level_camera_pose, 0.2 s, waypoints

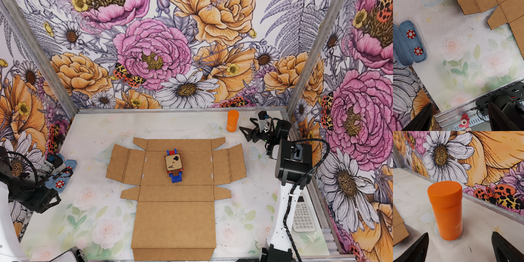R 238 822 716, -67 13 73, 74 3 68, 77. L -449 656 288, 6 96 28, 88 9 -47, 66. Camera 897, 0 77 63, 100 0 0
R559706429433513573574503568077 L388664322506596528588509453066

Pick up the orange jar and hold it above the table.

R558707428432514572573506568078 L386662324503595532588513454066
